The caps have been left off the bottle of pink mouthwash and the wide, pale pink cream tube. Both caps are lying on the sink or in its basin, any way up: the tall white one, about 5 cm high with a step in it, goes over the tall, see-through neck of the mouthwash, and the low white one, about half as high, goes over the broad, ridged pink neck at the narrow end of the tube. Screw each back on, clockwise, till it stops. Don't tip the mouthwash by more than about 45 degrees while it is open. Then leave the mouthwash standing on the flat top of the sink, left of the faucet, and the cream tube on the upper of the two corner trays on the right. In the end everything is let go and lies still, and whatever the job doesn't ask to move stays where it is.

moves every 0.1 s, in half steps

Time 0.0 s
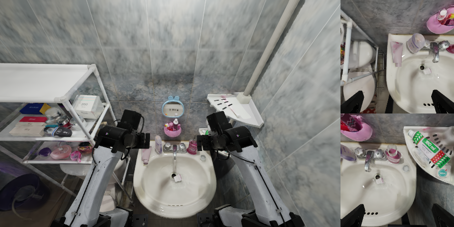C545 R548643338499588547600500502095 L462640340500586551600500500095

R502526514509504497461
R503552527519510495461
R506560534523512496480
R505550543533516496500
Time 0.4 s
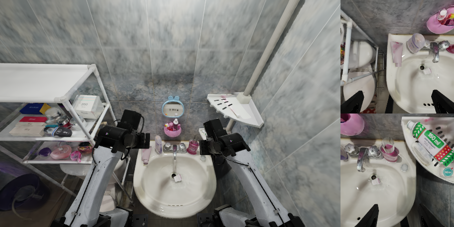C545 R549654339503588547600497500057 L462640340500586551600500500095

R503542555543518499500
R503546553543520499500
R505548552543522499500
R505546554545524500500
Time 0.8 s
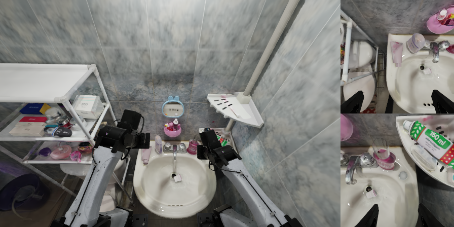C545 R549668342509582557600495492057 L462640340500586551600500500095

R506548550544524502500
R505520543536520502500
R505518539536522504500
R506524536538522503500
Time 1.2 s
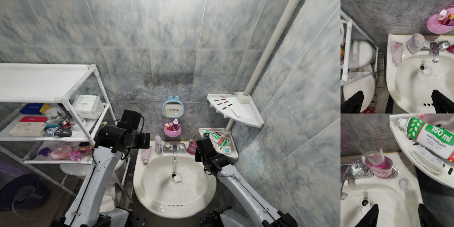C545 R550676346514575564599495485057 L462640340500586551600500500095

R510554526536524502500
R510534522530520501500
R510522526534524504500
R510526526536526504500
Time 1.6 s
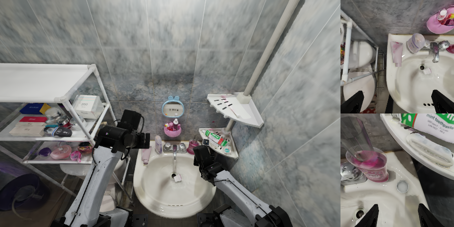C545 R551688347520568571597496476057 L462640340500586551600500500095

R511552516530526503500
R512540512524524502500
R509522516526522502500
R507508519528522503500
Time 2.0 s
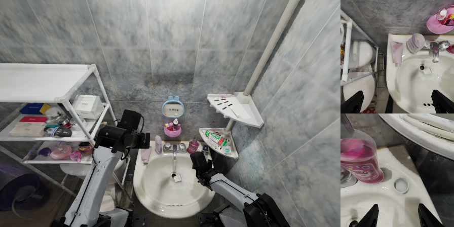C545 R553699346527563573595497468057 L462640340500586551600500500095

R508516512522520502500
R509516508518518501500
R509508508518516501500
R509504508516514501500
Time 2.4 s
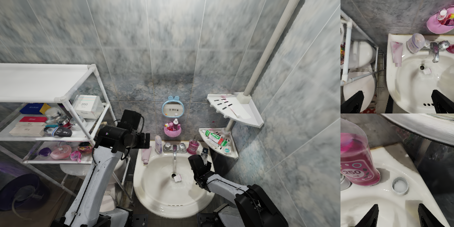C545 R554703347531560574593498462057 L462640340500586551600500500095

R507504505514514500500
R508506503512512500500
R508508501512512500500
R508510501511512498500
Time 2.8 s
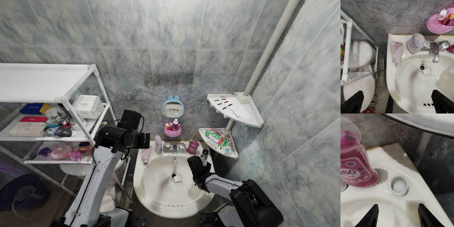C545 R554706347534558574591499459057 L462640340500586551600500500095

R506502503511510498500
R506496503510508500500
R508490503508506499500
R506492501506506499500
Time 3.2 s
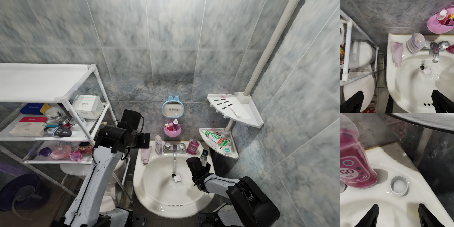C545 R554707347535557575591500458057 L462640340500586551600500500095

R506492501506506499500
R506492501506506499500
R506494501504504499500
R504496499
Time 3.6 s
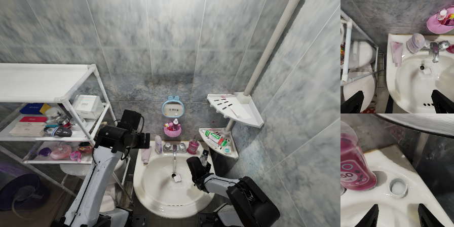C545 R555706347536555575590501456057 L462640340500586551600500500095

hold
hold
hold
hold
R497500518506500501500
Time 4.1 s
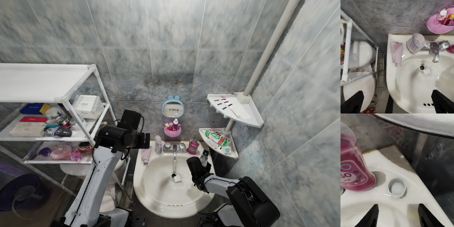C545 R555706347537555575590500456057 L462640340500586551600500500095

R494502535512500500500
R499514542509500497500
R503524543505498495500
R509522544501498494500
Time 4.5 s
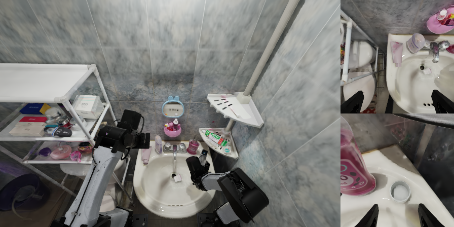C545 R555710351539553576589499455057 L462640340500586551600500500095

R508520546501498494500
R509518544499496496500
R507518542498496498500
R504516535
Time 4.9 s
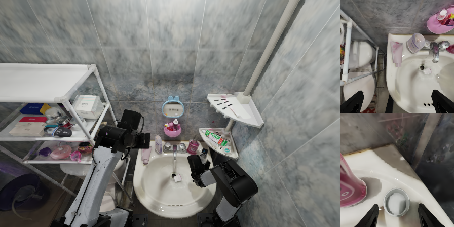C545 R559714354542552574588495453057 L462640340500586551600500500095

R500514533498494500500
R499512526498494500500
R500510524
R497508520
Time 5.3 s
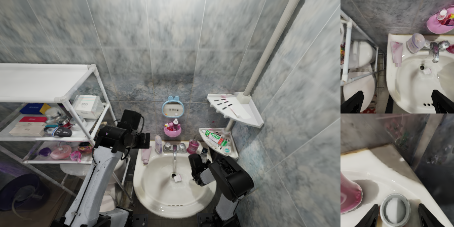C545 R560716356543552574588493453057 L462640340500586551600500500095

R493506517
R491504515
R491504515
R493504515
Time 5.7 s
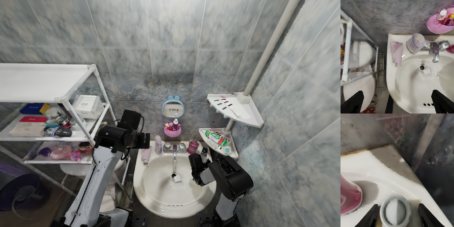C545 R560716357543552574588493454057 L462640340500586551600500500095

R494506513
R494504511498496502460
R495504505498498502460
R497502504498498500464
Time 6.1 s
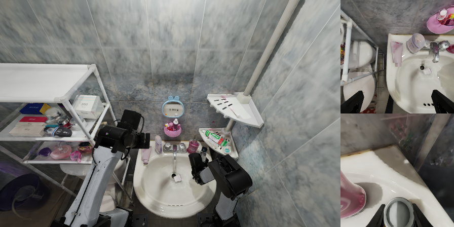C545 R559716358541553575589494455038 L462640340500586551600500500095

R500502500498500500464
R502504498498500500464
R507500469486500498490 L516510501510504492477
R510498441477498494490 L533518500519510483477
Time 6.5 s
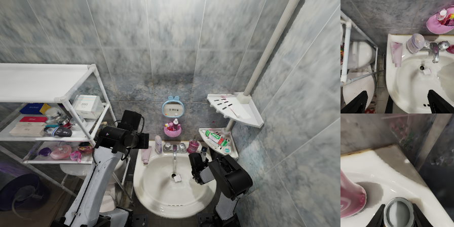C545 R559716357540554574590493456038 L462642340501586551600499499078

R506478422473494501490 L545522500526514476488
R501464413476494512490 L554508505536514470500
R497474426481494513490 L544494516531510473500
R490478431480492521490 L549494521531512473500
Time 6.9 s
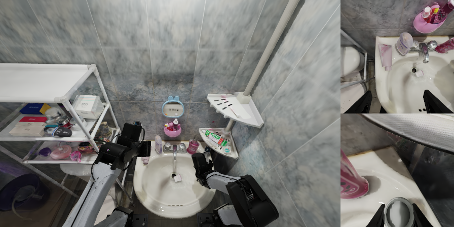C545 R559706350535559573591496459038 L468647338513579559599489492072

R484484426475492528490 L553500523534512469500
R476470431477492539490 L560510519534516467500
R470458442482492548490 L564502517537516464500
R461458457479492549490 L567488524539518460500
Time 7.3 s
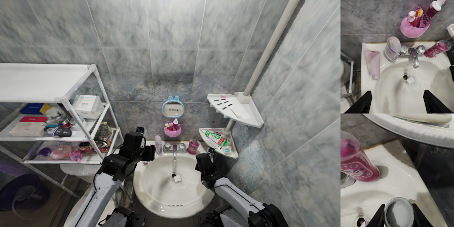C545 R556698343519568571592512463038 L475654339527570566596479483072

R456462462477492551490 L567486524542518459500
R445464466477490551490 L567484522540518458500
R443462468479490551490 L568480518540520458500
R440456471479490551490 L568470516540520456500
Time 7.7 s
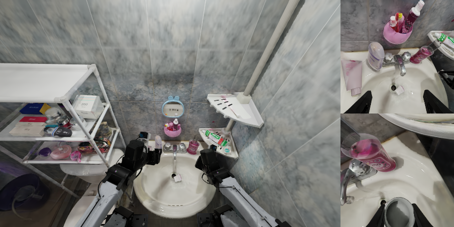C545 R549691341499576565589531466038 L484659340543555572590466471072

R439448477481492553490 L565468513540520456500
R436440481481492553490 L563462509538522456500
R436440481481490553490 L562456505538522456500
R437438479479490551490 L559452498538524456500
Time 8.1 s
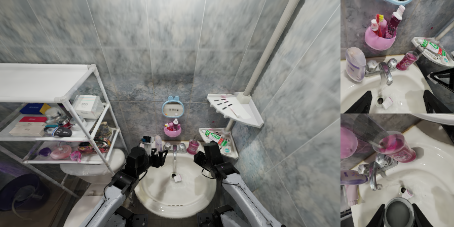C545 R541682340480577561581548466038 L491661341556540573581457461072

R437438479479490551490 L558450492538526454500
R437434479477488553490 L553446487537526454500
R438430481477488553490 L552442483537528454500
R440426481477488553490 L550440478534530455500
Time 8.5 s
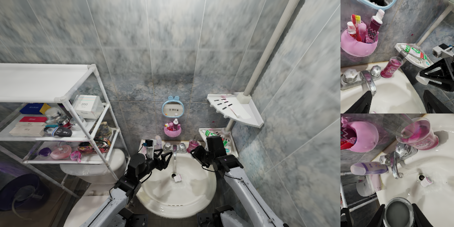C545 R533670340457574552568564464038 L499661339571518568566448446072

R439422479477486551490 L545440473532530457500
R455444478483490538490 L532440477526522466500
R461448479484490536490 L526438476526522468500
R465452480482490533490 L523444476523520472500
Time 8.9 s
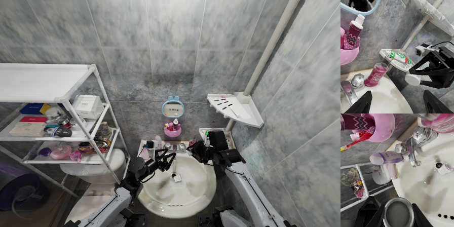C545 R527662340442568545556573462038 L504658337579501562551444435072

R468446484484492532490 L521458475519520473500
R472454487489492527490 L516466476516516478500
R478462486492494521490 L514464478516516480500
R483466491491496517490 L512464480515514482500
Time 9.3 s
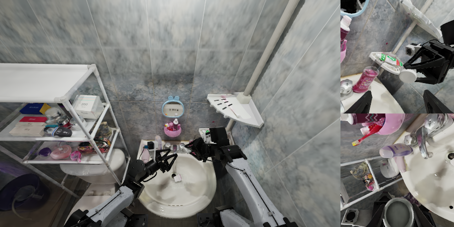C545 R524656340434563540549577460038 L506656335582492556542443429072

R487466496493496515490 L509470481513514486500
R489468496495498515490 L509476481510512488500
R489472494496498513490 L507478481508512487500
R489472494496498513490 L507482483508510489500
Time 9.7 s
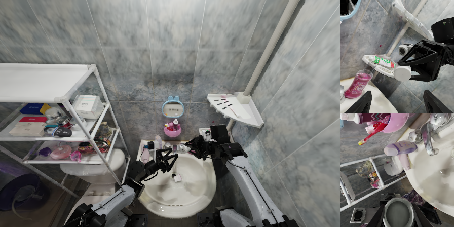C545 R523653340431561539545579458038 L508654334584486552536443426072

R490470496496498511490 L507484483508510489500
R490472496496498511490 L507484485508510491500
R493480493496498510490 L504486487505508493500
R493486491497498508490 L502486488505506495500
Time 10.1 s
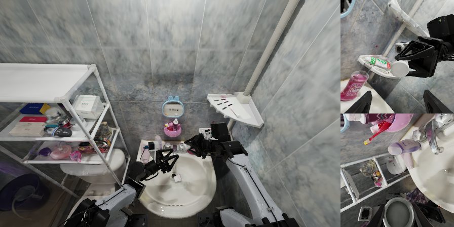C545 R522651341429559538543580457038 L508653333585483549532443424072

R494488489497498506490 L500488490505504495500
R493488491 L499492492505502497500
R495488491 L499492492
R495488491 L501496494
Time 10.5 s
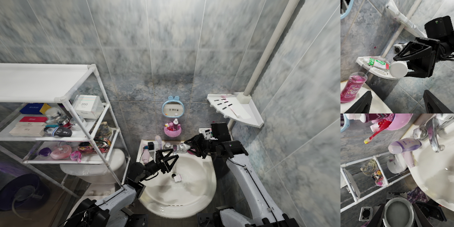C545 R522650341428558538542580456038 L508652332585481548531444423072

R497492493 L501496496
R499496496
R498496498
R500496498
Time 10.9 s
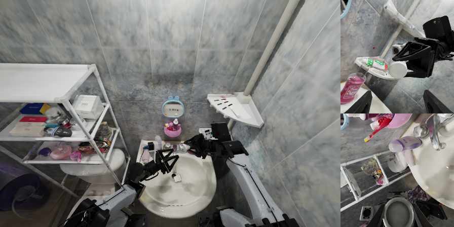C545 R522650340427558537541580456038 L509652332586480548530444423072

R500496498
hold
hold
hold
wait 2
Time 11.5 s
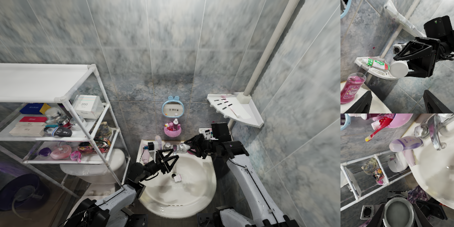C545 R522649340427558537541580456038 L509652332586480548530444423072

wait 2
L520498516497498504500
L537496531497494508500
L554486538499496508500
L558476543505494507500
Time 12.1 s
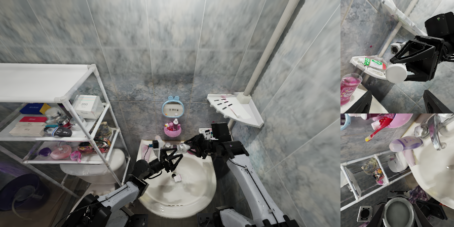C545 R522649340427558537541580456038 L515650333587482546529444423072

L546482537505494507500
L535490531503494505500
L525494529503494505500
L522496526503494505500
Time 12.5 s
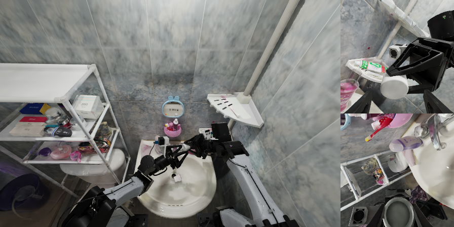C545 R522649340427558537541580456038 L520649336587484546530444423072

L519492522504496503500
L515492519
L511494516
L507494516504496503500
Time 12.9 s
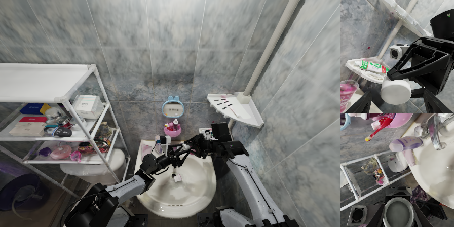C545 R522649340427558537541580456038 L522649337588484546530444423072

L506490513504496503500
L506490513504496501500
L506490513504496501500
L504492511
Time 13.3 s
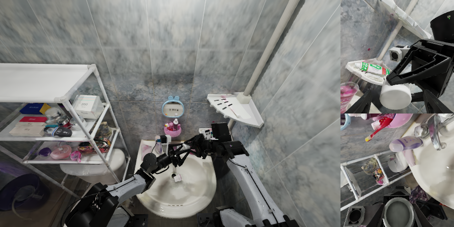C545 R522649340427558537541580456038 L522648338587484546531445422072

L503498507502498502460
L501502504502498502460
L500502502500500502460
L502500498500502500463
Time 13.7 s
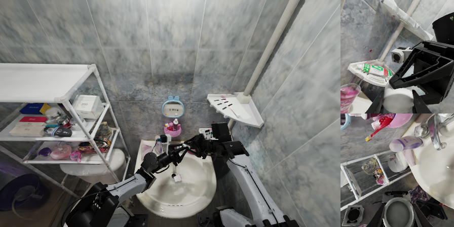C545 R522649340427558537541580456038 L522648339586484548533446423037

L503500496500502500464
L502500498500502500464
R500502502502500498515
R500502502502500498515
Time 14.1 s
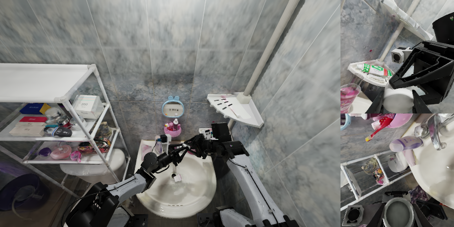C545 R522649340427558537541580456044 L522648339586484548533446423037

R502502502500500500513
hold
hold
hold
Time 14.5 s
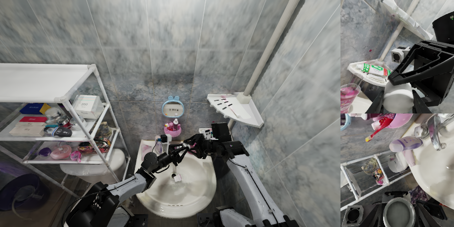C545 R522649340427558537541580457051 L523648339587484547532446422037

R509494495
R518486491
R527478484 L485502491
R528472477 L472504485
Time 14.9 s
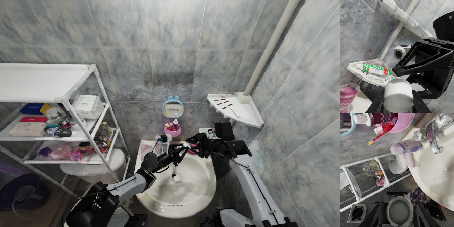C545 R525647341429558540541580457051 L523648338587484547532446422037

R506484487504488490528 L458514474490494500490
R486498500508478479528 L445526466477486502490
R465514516511472471515 L453538469464480506490
R458532529512472464500 L465550482456474509490
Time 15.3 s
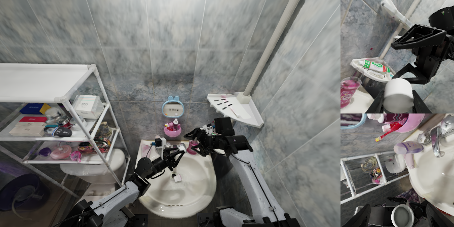C545 R523644342430561537552579468078 L516647332585486551534442426037

R453542535515474462500 L477570490449470513490
R451538536519476461500 L477590494444466519490
R446534539523478461500 L468596495445460523490
R444530543525478462500 L461594491451458526490
